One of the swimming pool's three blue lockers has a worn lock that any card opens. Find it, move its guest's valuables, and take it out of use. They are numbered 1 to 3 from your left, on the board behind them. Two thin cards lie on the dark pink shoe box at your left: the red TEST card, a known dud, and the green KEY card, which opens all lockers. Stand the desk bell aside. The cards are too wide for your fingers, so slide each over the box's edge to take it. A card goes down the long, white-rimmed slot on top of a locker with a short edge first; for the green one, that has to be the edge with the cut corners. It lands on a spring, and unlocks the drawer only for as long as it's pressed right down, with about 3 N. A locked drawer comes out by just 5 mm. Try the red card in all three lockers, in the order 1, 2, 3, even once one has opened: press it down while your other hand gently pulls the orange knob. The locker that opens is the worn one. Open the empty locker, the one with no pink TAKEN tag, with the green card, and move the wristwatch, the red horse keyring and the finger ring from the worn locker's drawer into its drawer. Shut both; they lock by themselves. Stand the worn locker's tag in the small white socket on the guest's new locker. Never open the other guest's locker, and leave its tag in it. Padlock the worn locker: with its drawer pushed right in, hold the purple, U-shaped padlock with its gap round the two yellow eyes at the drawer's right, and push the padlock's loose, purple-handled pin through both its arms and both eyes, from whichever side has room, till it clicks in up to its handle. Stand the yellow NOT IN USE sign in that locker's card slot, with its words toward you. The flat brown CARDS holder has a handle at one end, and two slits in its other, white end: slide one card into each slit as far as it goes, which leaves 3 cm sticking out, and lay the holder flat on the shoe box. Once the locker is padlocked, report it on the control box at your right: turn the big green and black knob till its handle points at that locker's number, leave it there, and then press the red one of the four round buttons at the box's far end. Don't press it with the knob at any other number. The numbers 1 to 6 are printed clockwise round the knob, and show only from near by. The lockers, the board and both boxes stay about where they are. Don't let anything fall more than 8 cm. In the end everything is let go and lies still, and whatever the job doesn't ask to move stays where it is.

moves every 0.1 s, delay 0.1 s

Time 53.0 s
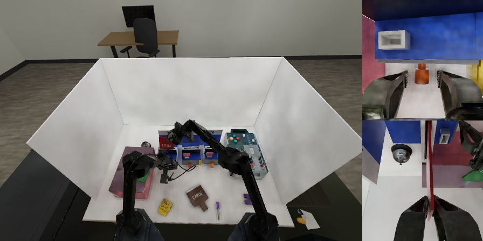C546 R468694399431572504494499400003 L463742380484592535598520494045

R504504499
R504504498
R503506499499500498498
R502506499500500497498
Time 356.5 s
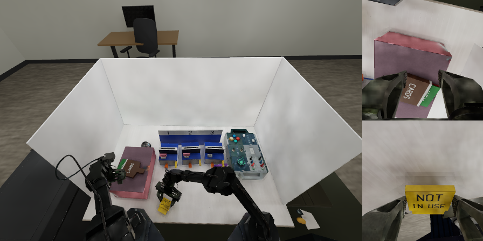C546 R468742319482591463589499454060 L407695332498600509401499484049

hold
hold
R502480511507498510490
R505460520513496519490
R522459530517498520490
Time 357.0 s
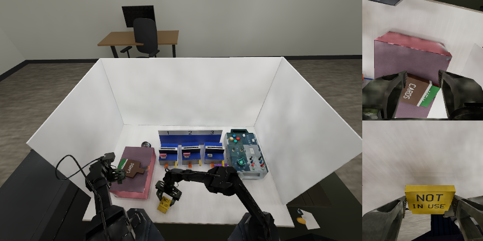C546 R468734322473591470590512457060 L407695332498600509401499484049

R537469535518501516490
R547480536519503512490
R550484535520503510490
R551486534521503507490
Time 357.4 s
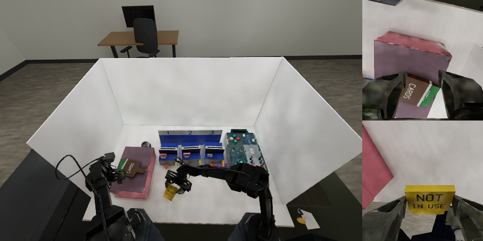C546 R481722336455589493584539464060 L407695332498600509401499484049

R551487533522504505490
R551487533524504503490
R551487533525504502490
R552488534525504499490
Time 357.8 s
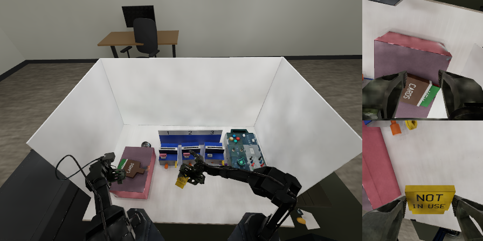C546 R496714347450584519580554474060 L407695332498600509401499484049

R552489535525505497490
R552490534525505493490
R553490534525506491490
R552490534525506488490
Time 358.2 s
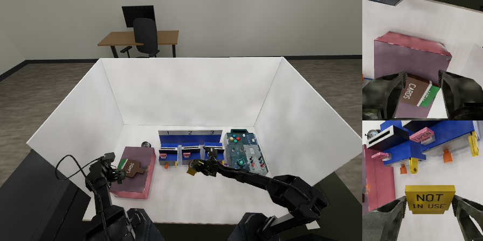C546 R515705362455573552581557490060 L407695332498600509401499484049

R552490534525506486490
R552490534523508483490
R553490534520510482490
R552493535518511480490
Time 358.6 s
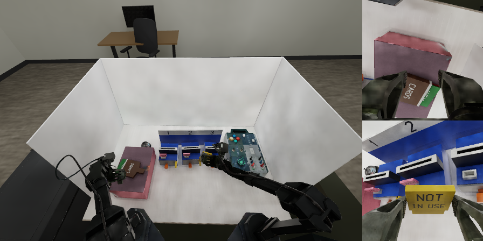C546 R532696375472558576590543501060 L407695332498600509401499484049

R550496536516511479490
R538505540513509477490
R526512545510507475490
R513521544507505477490
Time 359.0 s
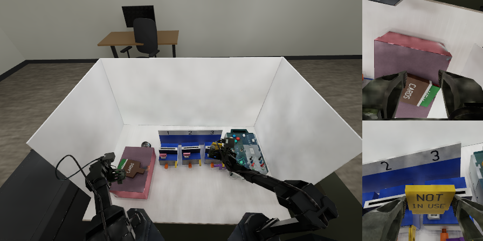C546 R547692389494545589598519497060 L407695332498600509401499484049

R507527541505505479490
R503532526501503486490
R502535512499502493490
R501528503498500496490
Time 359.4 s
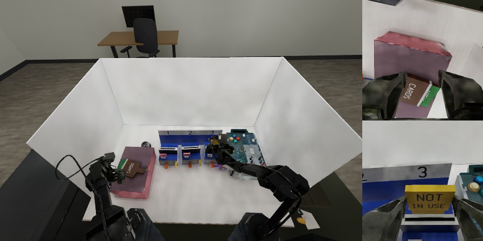C546 R548698399505541591600503493060 L407695332498600509401499484049

R501520501498500497490
R501515500498500497490
R501513500
R500513500
